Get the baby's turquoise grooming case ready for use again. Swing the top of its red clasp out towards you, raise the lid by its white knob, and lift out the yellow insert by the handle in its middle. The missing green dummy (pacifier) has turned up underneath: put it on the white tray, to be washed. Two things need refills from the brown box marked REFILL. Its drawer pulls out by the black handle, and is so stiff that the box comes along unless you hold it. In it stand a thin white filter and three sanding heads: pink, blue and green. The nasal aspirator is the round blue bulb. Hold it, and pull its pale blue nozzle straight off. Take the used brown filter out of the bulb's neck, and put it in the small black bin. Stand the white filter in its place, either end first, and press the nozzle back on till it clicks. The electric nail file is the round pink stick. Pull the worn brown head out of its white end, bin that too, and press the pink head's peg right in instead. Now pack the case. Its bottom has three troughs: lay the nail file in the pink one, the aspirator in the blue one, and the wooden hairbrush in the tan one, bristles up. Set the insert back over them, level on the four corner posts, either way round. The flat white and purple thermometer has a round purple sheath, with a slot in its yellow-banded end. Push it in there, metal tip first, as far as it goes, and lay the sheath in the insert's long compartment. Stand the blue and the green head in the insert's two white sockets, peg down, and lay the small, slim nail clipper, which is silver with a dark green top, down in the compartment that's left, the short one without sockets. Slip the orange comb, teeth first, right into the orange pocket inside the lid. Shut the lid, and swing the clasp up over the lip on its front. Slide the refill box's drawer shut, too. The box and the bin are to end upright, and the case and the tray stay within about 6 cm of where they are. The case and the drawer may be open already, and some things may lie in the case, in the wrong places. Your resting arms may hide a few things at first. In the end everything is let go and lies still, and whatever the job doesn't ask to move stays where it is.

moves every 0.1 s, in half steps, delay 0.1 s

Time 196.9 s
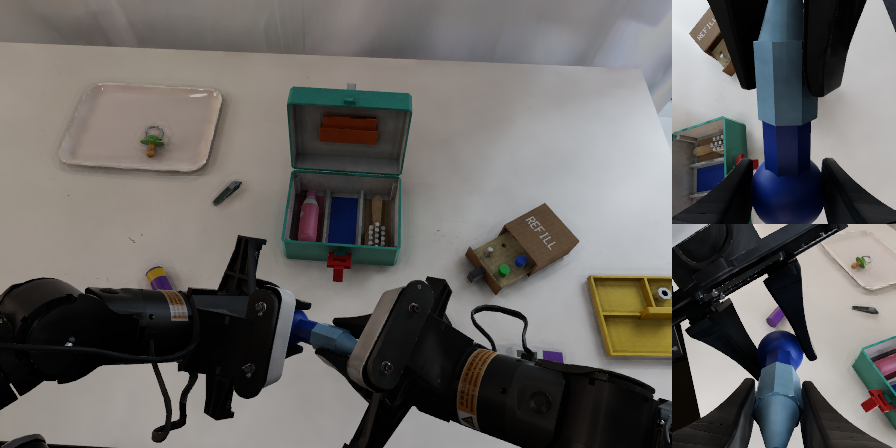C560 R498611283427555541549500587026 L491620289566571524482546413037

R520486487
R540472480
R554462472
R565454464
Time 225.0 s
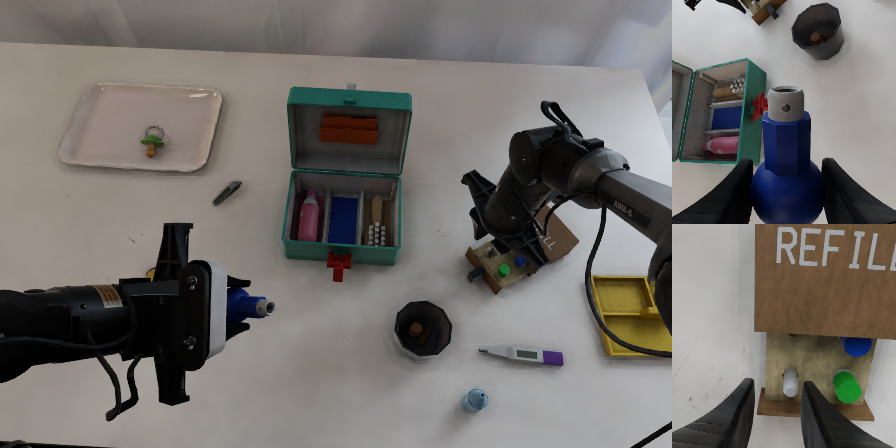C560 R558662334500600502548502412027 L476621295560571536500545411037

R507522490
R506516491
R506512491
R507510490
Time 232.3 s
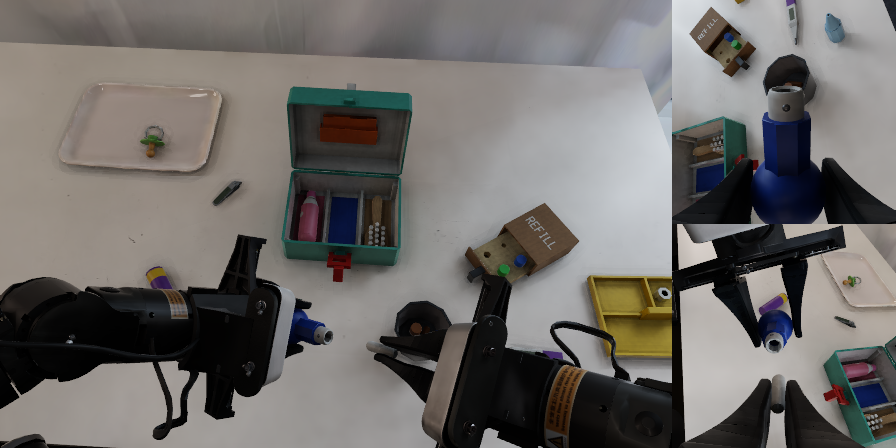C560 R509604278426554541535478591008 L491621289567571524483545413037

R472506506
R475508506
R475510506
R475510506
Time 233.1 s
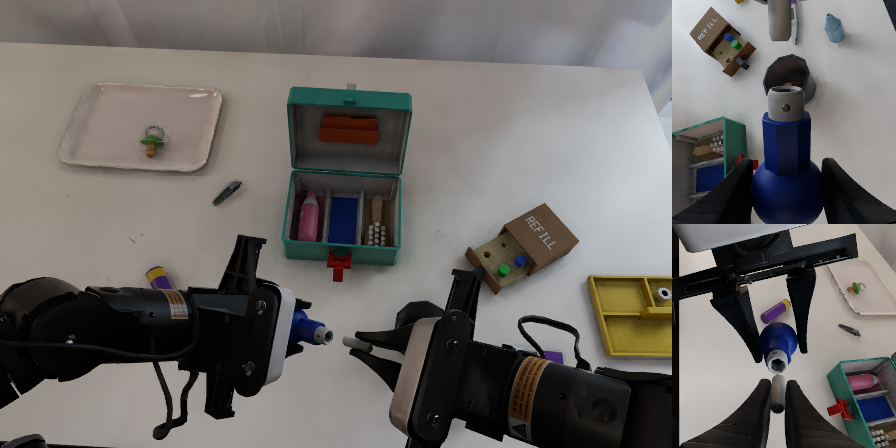C560 R505606280426553541534478591008 L491621289567571524483545413037

R490502500
R491502502
R493504500
R496504501
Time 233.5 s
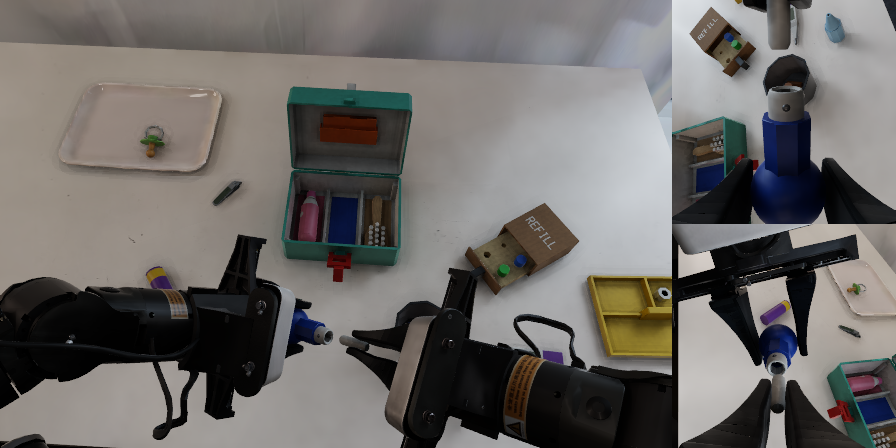C560 R504606280425553541534478591008 L491621289567571524483545413037

hold
hold
hold
hold
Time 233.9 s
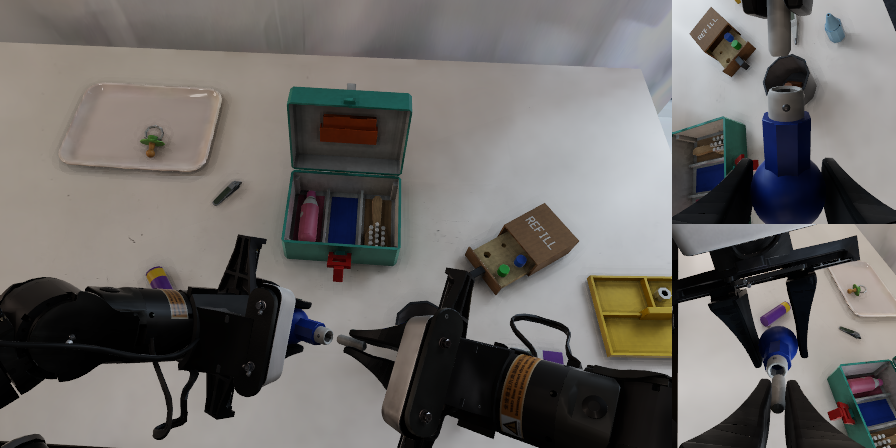C560 R503606280425553541534478591008 L491621289567571524483545413037

hold
hold
R499500498496500488494
R496502498492502479494
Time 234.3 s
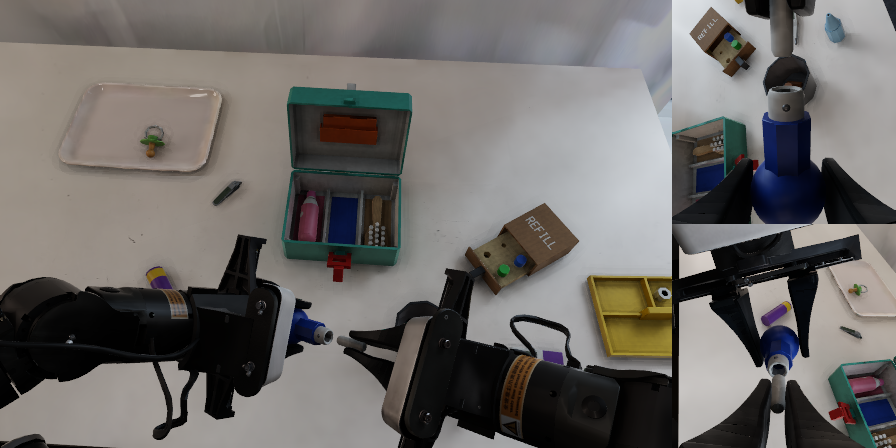C560 R503606280425553540534478592008 L491621289567571524483545413037

R496500501490506470494
R497500502488508467494
R498500504490508470494
R499500506492506476494
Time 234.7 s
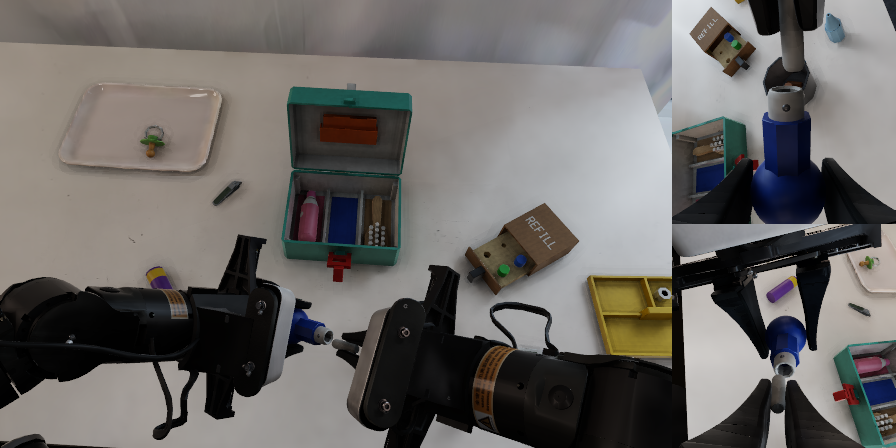C560 R502607280436566538532478592008 L491621289567571524483545413037

R499500506494506482494
R496498505496504485494
R498496504498504491494
R501494504501502494494
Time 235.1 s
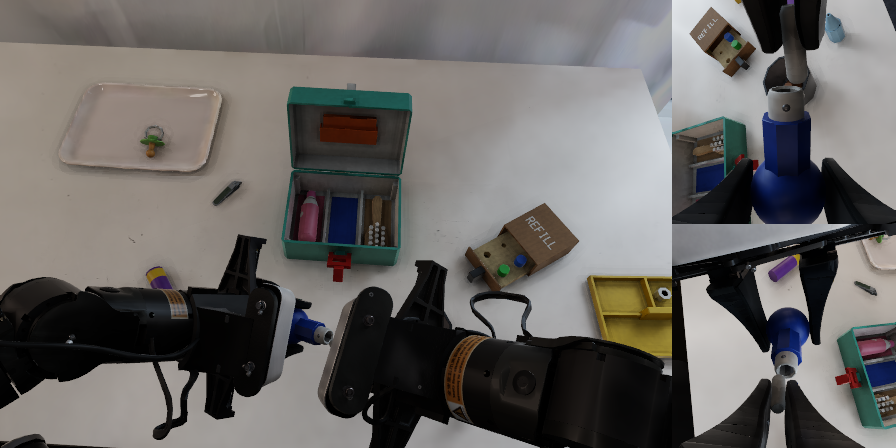C560 R501608280443574536531479593008 L491621289567571524483545413037

R502492503
R502492503
R502492503
R502492503
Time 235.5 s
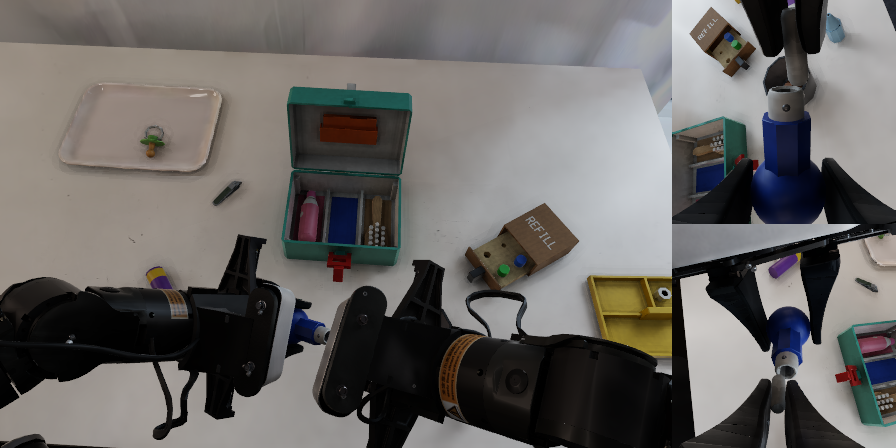C560 R501608281445575536531479593008 L491621289567571524483545413037

R502494503
R501496502
hold
R495500504
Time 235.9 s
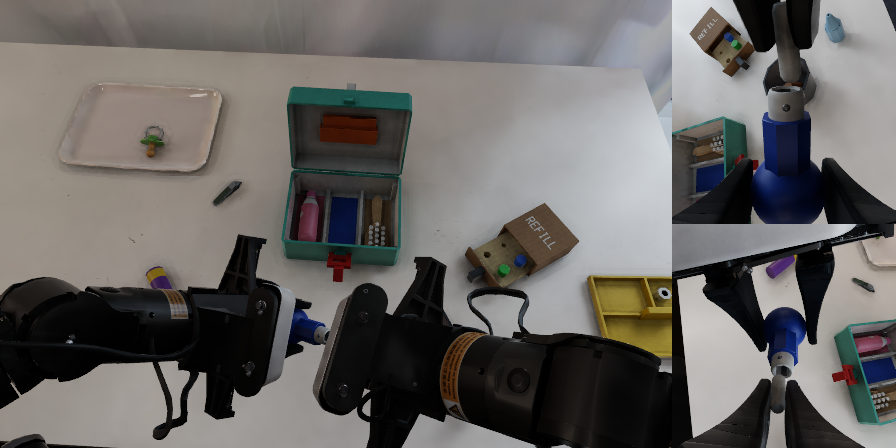C560 R501608281445575537532478592008 L491621289567571524483545413037

R491502504
R486498505
R484492505
R482488503
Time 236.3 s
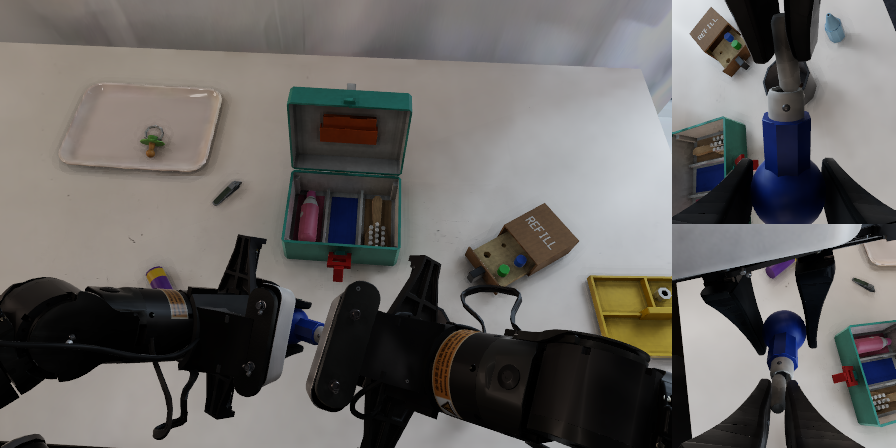C560 R500608282446576537532478592008 L491621289567571524483545413037

R482486503
R482486503
R484486502500500507494
R484492502505496516494
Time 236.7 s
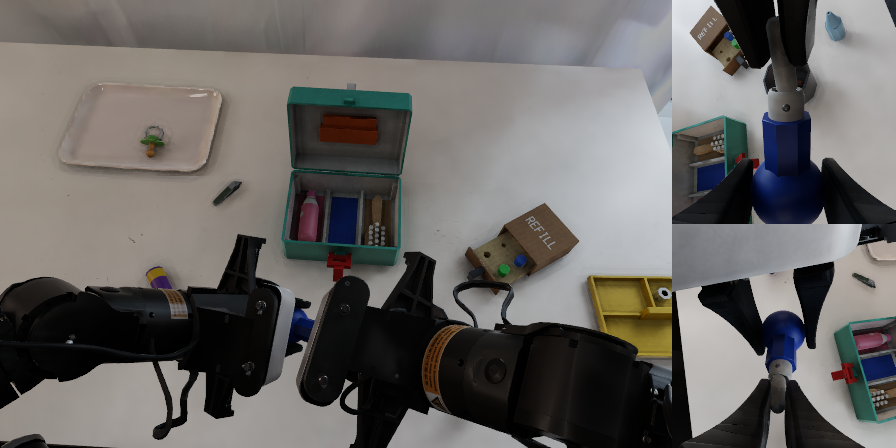C560 R499608282448577536532478592008 L491621289566571524483546413037

R487498502509494528494
R488500504511492534494
R491502502512490536494
R493498498509492528494
